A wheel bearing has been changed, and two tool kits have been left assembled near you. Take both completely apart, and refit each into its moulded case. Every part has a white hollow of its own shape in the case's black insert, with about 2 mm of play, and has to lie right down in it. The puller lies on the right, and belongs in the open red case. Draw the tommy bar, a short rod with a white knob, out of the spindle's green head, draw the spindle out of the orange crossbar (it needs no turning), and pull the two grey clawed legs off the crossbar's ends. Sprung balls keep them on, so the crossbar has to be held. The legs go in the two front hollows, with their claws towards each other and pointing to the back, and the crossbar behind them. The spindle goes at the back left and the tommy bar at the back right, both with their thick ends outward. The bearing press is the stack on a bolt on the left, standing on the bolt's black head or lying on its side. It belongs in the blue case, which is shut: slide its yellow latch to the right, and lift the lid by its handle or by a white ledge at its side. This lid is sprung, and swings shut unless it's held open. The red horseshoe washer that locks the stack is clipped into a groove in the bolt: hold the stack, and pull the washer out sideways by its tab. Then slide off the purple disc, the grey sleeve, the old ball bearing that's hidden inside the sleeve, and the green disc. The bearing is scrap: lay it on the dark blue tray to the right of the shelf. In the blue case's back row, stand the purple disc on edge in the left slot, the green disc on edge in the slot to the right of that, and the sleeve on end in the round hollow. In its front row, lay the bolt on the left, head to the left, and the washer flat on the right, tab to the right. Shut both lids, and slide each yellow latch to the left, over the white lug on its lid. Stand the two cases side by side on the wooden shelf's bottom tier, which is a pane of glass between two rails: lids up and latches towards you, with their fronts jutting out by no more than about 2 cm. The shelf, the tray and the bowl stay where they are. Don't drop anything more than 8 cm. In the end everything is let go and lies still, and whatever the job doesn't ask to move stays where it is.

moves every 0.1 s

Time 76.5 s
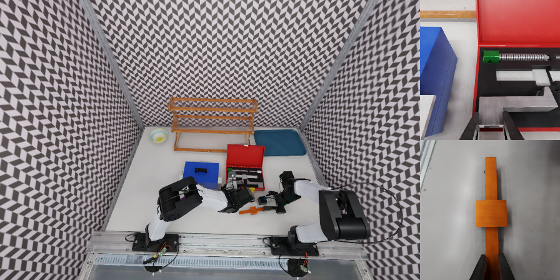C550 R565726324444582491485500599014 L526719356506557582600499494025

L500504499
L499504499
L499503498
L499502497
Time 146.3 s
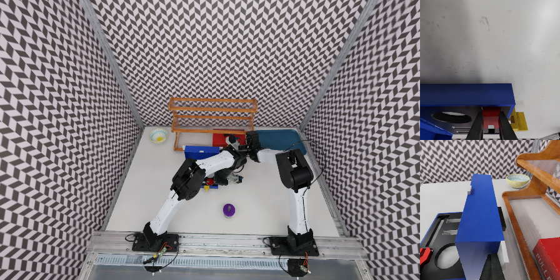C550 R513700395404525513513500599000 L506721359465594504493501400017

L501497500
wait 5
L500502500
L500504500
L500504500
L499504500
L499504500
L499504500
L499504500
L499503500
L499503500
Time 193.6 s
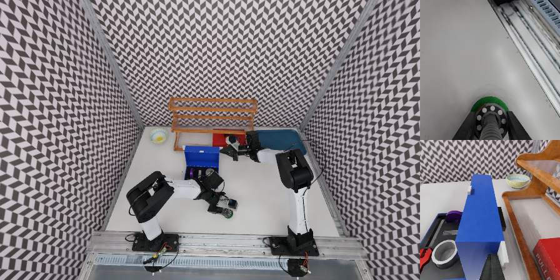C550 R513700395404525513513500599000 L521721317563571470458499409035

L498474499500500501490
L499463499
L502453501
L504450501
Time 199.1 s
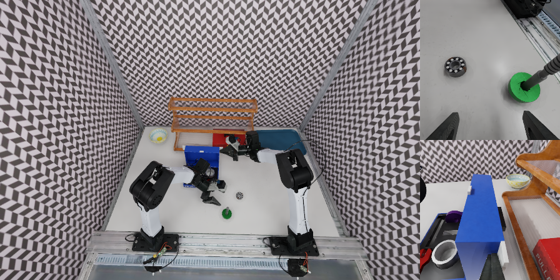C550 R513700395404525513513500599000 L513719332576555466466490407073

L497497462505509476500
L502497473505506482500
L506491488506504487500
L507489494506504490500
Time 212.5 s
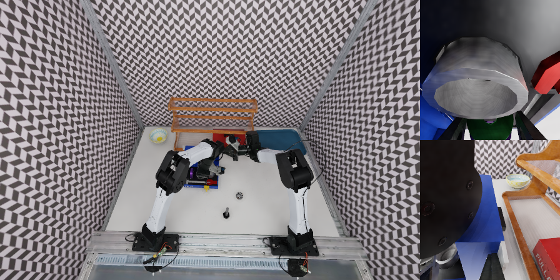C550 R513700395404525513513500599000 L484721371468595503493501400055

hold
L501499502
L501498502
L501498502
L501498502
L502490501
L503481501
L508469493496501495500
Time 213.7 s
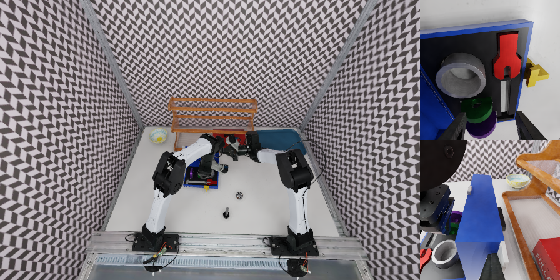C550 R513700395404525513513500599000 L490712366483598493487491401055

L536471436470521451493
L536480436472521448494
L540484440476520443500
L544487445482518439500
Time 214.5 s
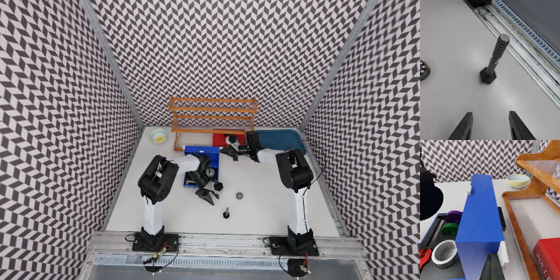C550 R513700395404525513513500599000 L506713328555562443440481422041

L524496484501502464500
L518490495502501476500
L512490498501500484500
L508490500500500489500
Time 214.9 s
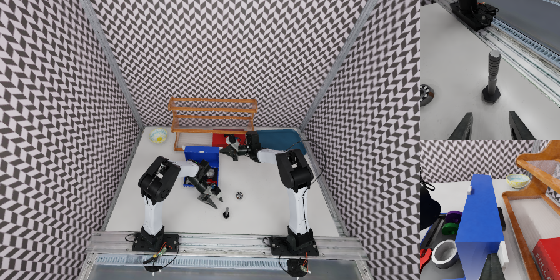C550 R513700395404525513513500599000 L511714325568547443437498423041

L505492499499500492500
L504492498499500494500
L503493498498500495500
L502494498498500496500
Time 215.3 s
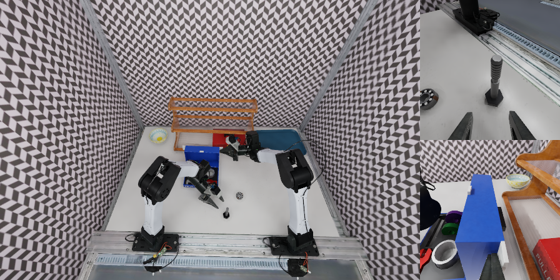C550 R513700395404525513513500599000 L512713325569544443437500423041

L501495498499500497500
L500497498
hold
hold
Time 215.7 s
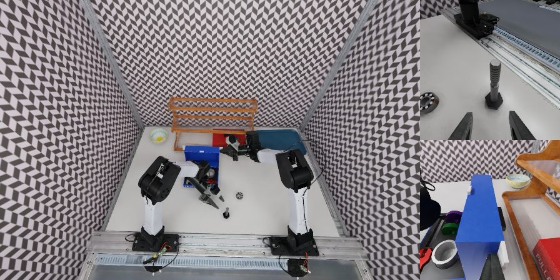C550 R513700395404525513513500599000 L512712324571542443437501423041

hold
hold
L505502496499500498500
L510504491498501496500
L514506488497501495500
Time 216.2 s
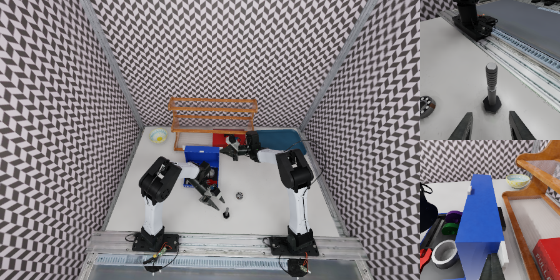C550 R513700395404525513513500599000 L513713322571540441436502424041

L516507488496500494500
L516508493496498495500
L516509496496498495500
L514509498496498496500
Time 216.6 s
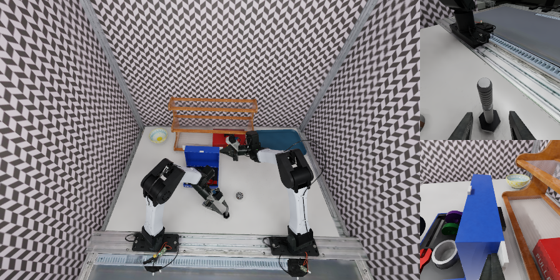C550 R513700395404525513513500599000 L517714317572534440435503424041

L511509496496498497500
L507507497496499499500
L505505500497499499500
L504503504
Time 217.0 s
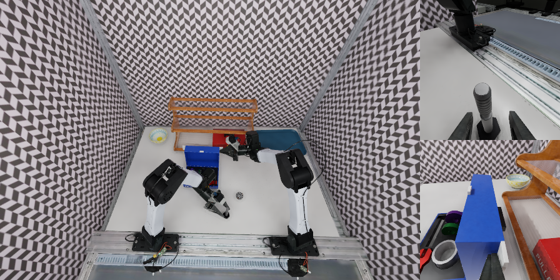C550 R513700395404525513513500599000 L518715316573531439435502424041

L503503504
L503504503
L503504503
L502503503
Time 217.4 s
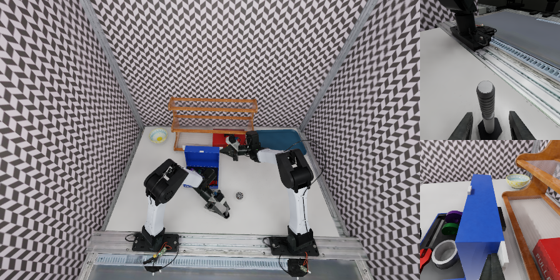C550 R513700395404525513513500599000 L519716316573530439436502423041

L502501503
L501500502
L501499502
L501499502
L501499502
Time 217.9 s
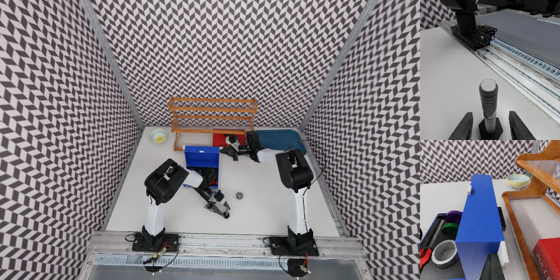C550 R513700395404525513513500599000 L519716316573530439436501423041

hold
hold
hold
hold
L499500499500500501460
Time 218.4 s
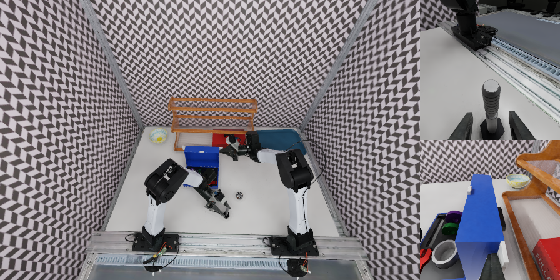C550 R513700395404525513513500599000 L519716317574530439436501423030

L500500499500500501460
L500500500500500501482
L499500500500500501490
L499500500500500500490
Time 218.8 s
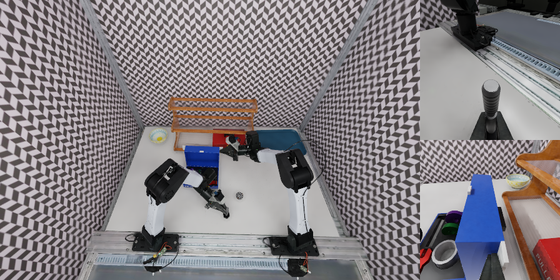C550 R513700395404525513513500599000 L519716317574530439436501423011

L500500500501500500490
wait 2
L500492500
L500483500
L496475502500499504490
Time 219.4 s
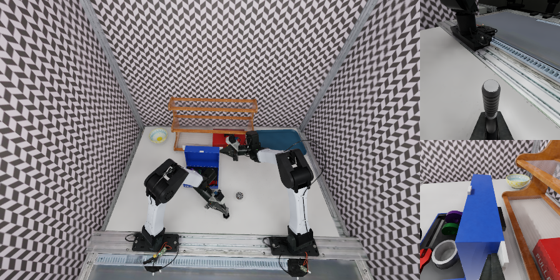C550 R513700395404525513513500599000 L519715316573530439436500423011

L492469504501498508490
L479476515504496523490
L464487524507494536490
L451497536511490548490
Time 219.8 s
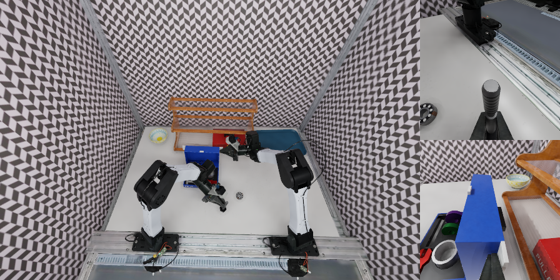C550 R513700395404525513513500599000 L515708323569548445440494420011

L442503539513488555490
L438506539514485558490
L436506542516483559490
L434507545518481558490
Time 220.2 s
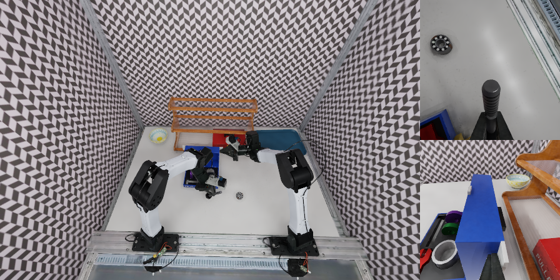C550 R513700395404525513513500599000 L502708337541584465458483411011

L433506548521480558490
L432509549523480557490
L432512549524481556490
L439516542522484550490
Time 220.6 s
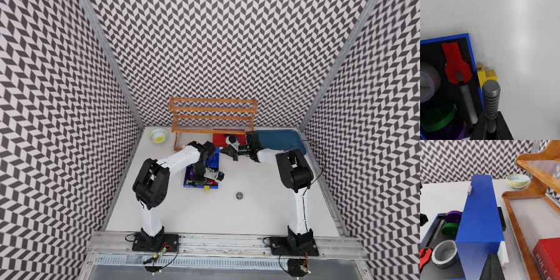C550 R513700395404525513513500599000 L486711353498599489483489402011

L447514537521487543490
L465514525515492529490
L479513516510495517490
L490507510507498509490
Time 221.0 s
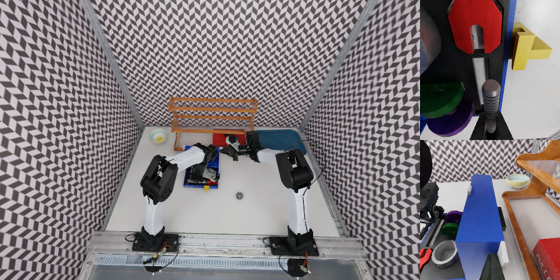C550 R513700395404525513513500599000 L478716359474597499493497400011

L494504507505499506490
L494502503504500505490
L493502502503500505490
L493502501502500505490
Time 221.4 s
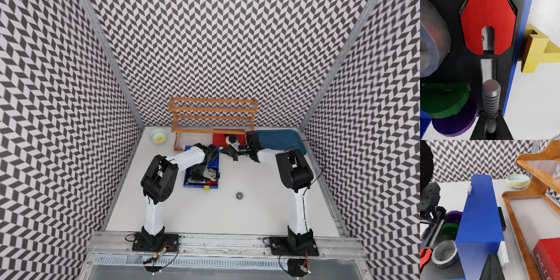C550 R513700395404525513513500599000 L478717360473596501494500400011

L493502501502500505490
L494502500501500504490
L496502500501500503490
L497501500
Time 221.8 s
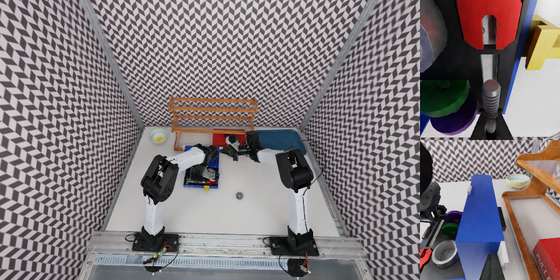C550 R513700395404525513513500599000 L476717360470595503494501400011

hold
hold
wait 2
L501504500
L501507500500500501490
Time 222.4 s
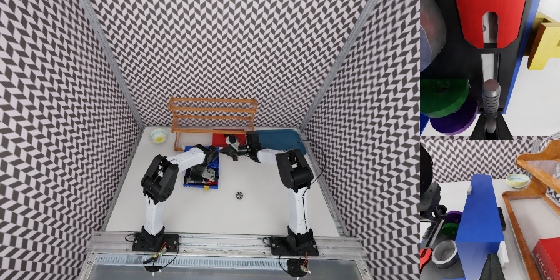C550 R513700395404525513513500599000 L476717360469595503494501400011

L501507500
L501504500
hold
hold
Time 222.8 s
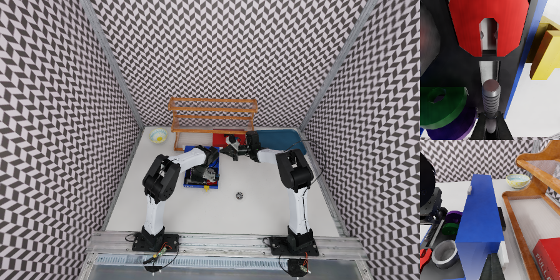C550 R513700395404525513513500599000 L476719360468595503494501400011

hold
L500502500
L500505500
L500507500
L500509500
L500509500
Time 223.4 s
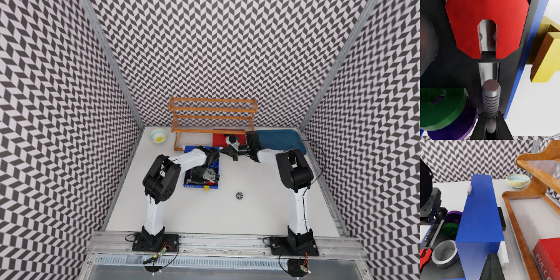C550 R513700395404525513513500599000 L476719360467594504493502400011

L501509500
L501508500
L501508500
L501508500
L501508500
L501508500
L501508500
L502505501
L502502501
L503499501499498499490
L503496501
L503496501
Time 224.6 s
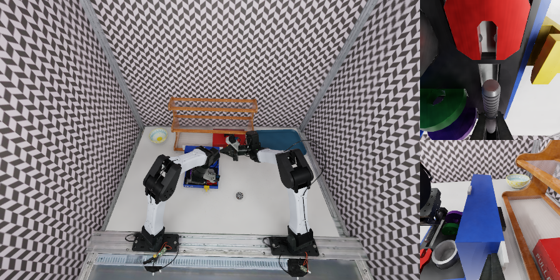C550 R513700395404525513513500599000 L476719360466594504493502400011

L502497501
L502496501
L502496501
L502496501
L502496501
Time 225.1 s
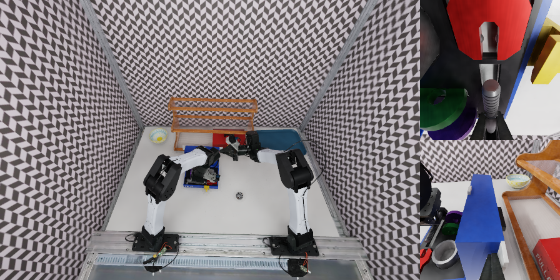C550 R513700395404525513513500599000 L476719360466594504494502400011

L502497501
hold
hold
hold
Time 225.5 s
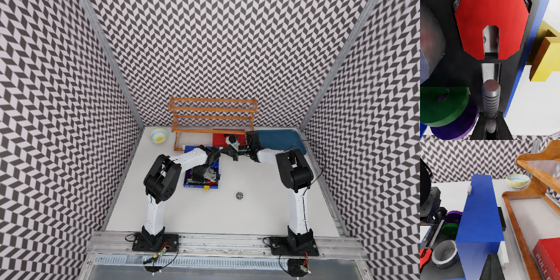C550 R513700395404525513513500599000 L477719360467594503494502400011

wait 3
L500503501
L500506501
L500509500
L500511500501500499490
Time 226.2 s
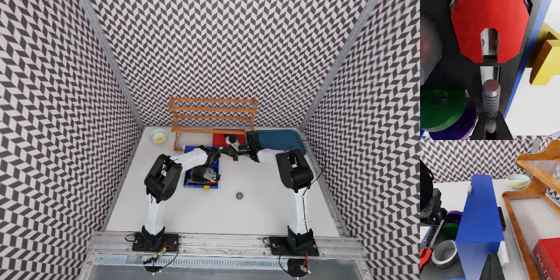C550 R513700395404525513513500599000 L477719360467594503494501400011

L500509500
L499508499
L499506499
L499506498
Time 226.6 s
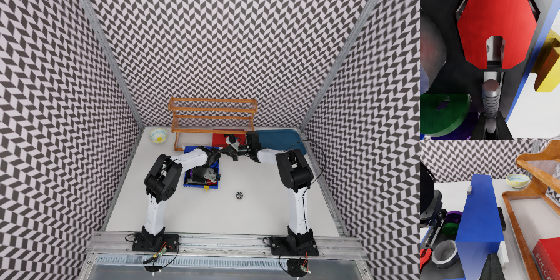C550 R513700395404525513513500599000 L478720361468595504494502400011

L498506498
L498504498
L499502499
hold
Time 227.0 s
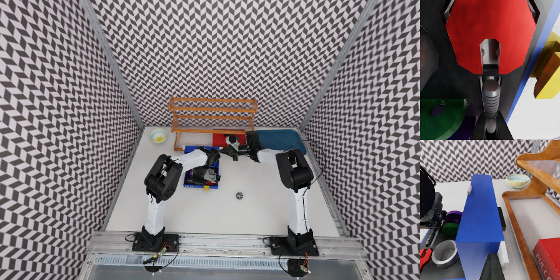C550 R513700395404525513513500599000 L477721360468595504494502400011

hold
hold
hold
L499500500500500500514
L500500500500500500508
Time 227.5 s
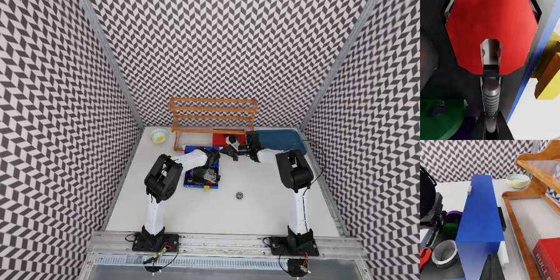C550 R513700395404525513513500599000 L477722360468595504495502400012

L500500500500500500506
hold
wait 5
L501491499
L502483499
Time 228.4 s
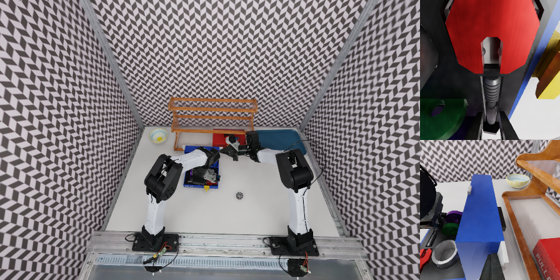C550 R513700395404525513513500599000 L477721360467595503495501400019

L504475498503498499500
L507468499507495497500
L510472499518484492500
L514477498527476487500
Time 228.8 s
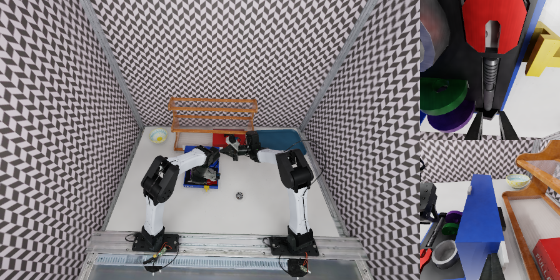C550 R513700395404525513513500599000 L477716358470595507503508400019

L515485494533467482493
L516491496536462478493
L518491500538459472494
L519489503538458468500
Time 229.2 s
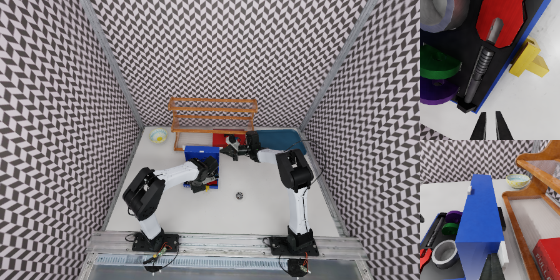C550 R513700395404525513513500599000 L478716352479595523532528410011

L521487505536458464500
L522485506534458461500
L522485505531459458500
L521484504529460455500
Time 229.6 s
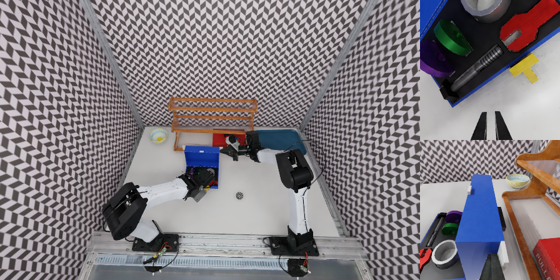C550 R513700395404525513513500599000 L480717346497589545575532442010

L520483505525463455500
L520481506522466455500
L517482509518475465490
L514483508514483474490
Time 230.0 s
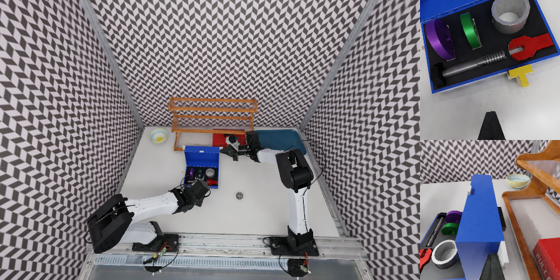C550 R513700395404525513513500599000 L481717343510581558594512468001

L512484510511489484500
L510485510509493489500
L508485510508496492500
L507487509507497494500
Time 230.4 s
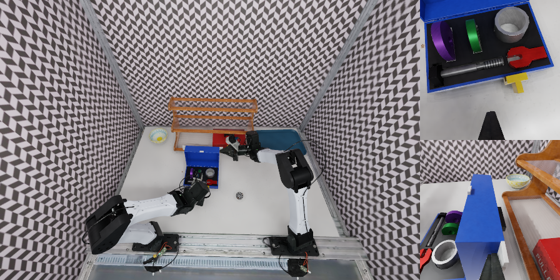C550 R513700395404525513513500599000 L483716344513578562597503475000

L506488508506498495500
L506488508506498495500
L505489506505498496500
L503492504504499497500
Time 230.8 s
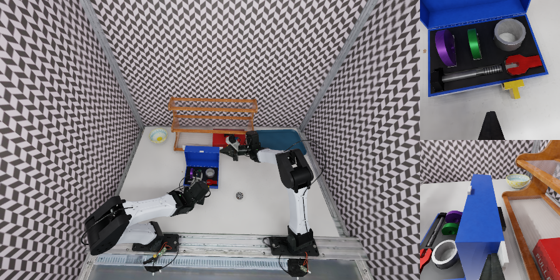C550 R513700395404525513513500599000 L484714345515575565597501477000

L502496502
L501498501
hold
hold
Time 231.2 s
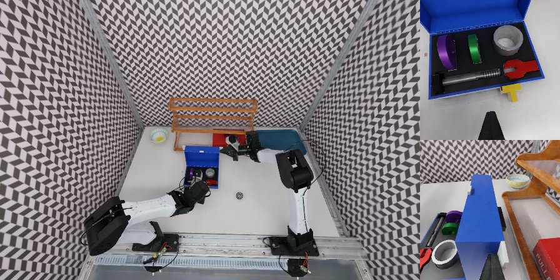C550 R513700395404525513513500599000 L484712346515573566597500478000

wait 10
R500497498
R500494495
R499490480501501500500
R498487465501502501500
R498487454503504501500
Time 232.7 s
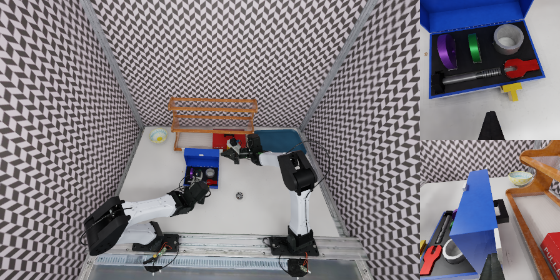C550 R514700388404526514515502599000 L484713346515573566597500478000

R494487452505504503500
R494496455505505503500
R495502459505505504500
R496510465506506504500
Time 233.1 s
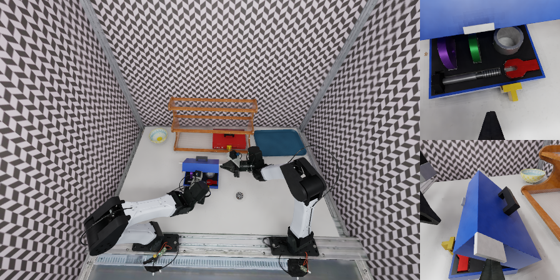C550 R513703371405526515517502599000 L484713346515573566597500478000

R496514469507506505500
R497514478507506505500
R496515485507505505500
R496516492505504504500
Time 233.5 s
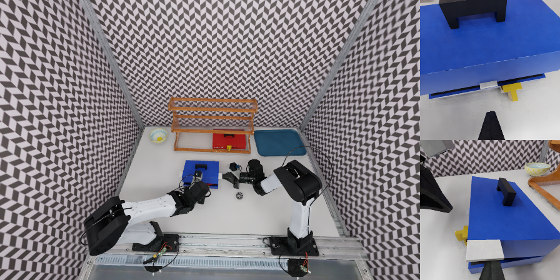C550 R512712361405525520521501598000 L484713346515573566597500478000

R497518494504503504500
R497515496503503503500
R497513497503502503500
R505505496502502502500
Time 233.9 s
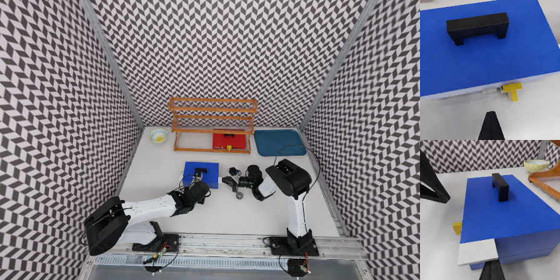C550 R512717360405524522523500597000 L484713346515573566597500478000

R514501494
R525500490498502499514
R532496488496503497507
R532497483491507489515
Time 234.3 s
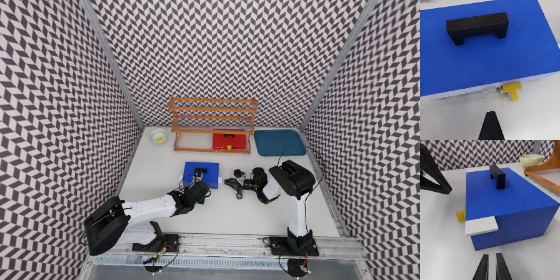C550 R518718358407526526527502596010 L484713346515573566597500477000

R529504476485510482508
R529513472481512474521
R531524469477514469515
R534529467477514465522
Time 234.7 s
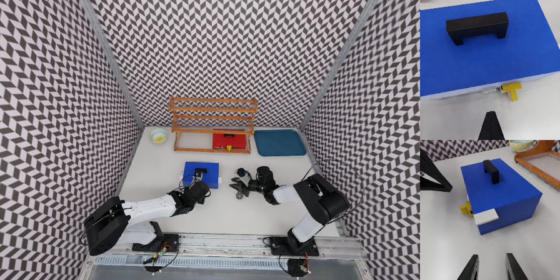C550 R527712353417544534540506591035 L484713346515573566597500477000

R537531465478514462514
R540530466480513460521
R542525469483512459514
R532517479488508468513
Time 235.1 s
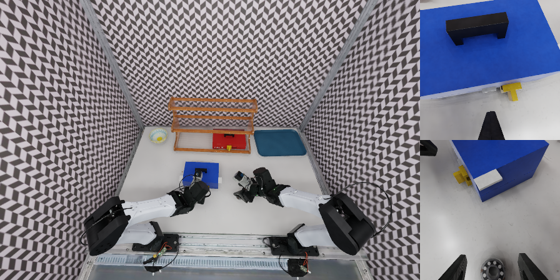C550 R534715345439572533552504585060 L484713346515573566597500477000

R522509485493505477506
R515507491495503486500
R509504494497502492500
R506502497498501495500
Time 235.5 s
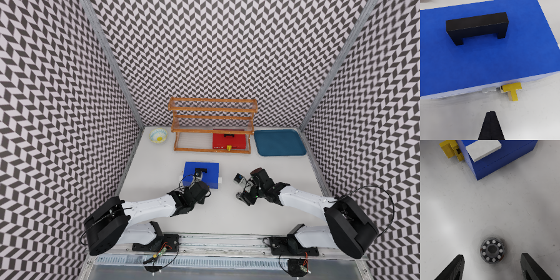C550 R538717342452582531555501584064 L484713346515573566597500477000

R502499498
R500498499
R499497499
R499498499
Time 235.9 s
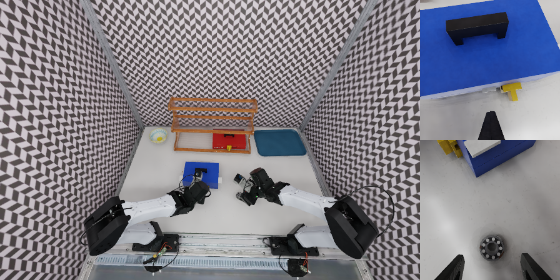C550 R539717342453583531555500584064 L484713346515573566597500477000

hold
hold
hold
hold
